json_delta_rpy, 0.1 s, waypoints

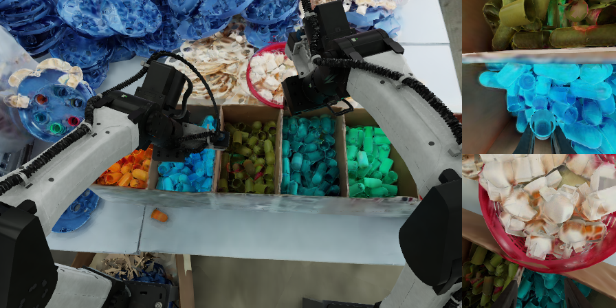R 416 -80 185, 25 23 -94, 40 -91 -12, 48. L 329 152 131, 24 -16 -96, -97 1 -24, 17. Camera 60 1 777, 36 7 -93, 9 -99 -4

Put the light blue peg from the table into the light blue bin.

{"right": {"position": {"x": -4.2, "y": -17.5, "z": 17.8}, "rotation": {"roll": 0.6, "pitch": 0.0, "yaw": 2.5}}, "left": {"position": {"x": 14.0, "y": -6.5, "z": -6.8}, "rotation": {"roll": -4.0, "pitch": -1.5, "yaw": 1.9}, "grip": 0.15}}
